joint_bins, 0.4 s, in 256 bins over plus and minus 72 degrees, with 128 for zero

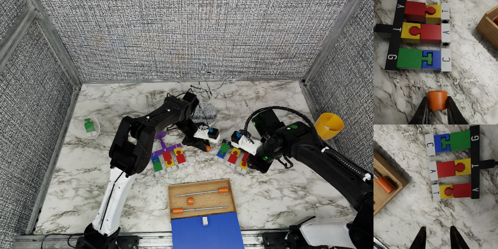R joints 22 79 59 -58 -6 -30, 243 -187 114, 14 17 -98, 79 -61 1, 29. L joints -30 138 111 -59 42 87, 350 -36 39, -31 -59 -74, -87 48 -2, 23. Camera -92 49 844, 57 -1 -82, -2 -100 0

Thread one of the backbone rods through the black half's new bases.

154 136 125 135 125 106 79 128 128 128 128 128 128 0
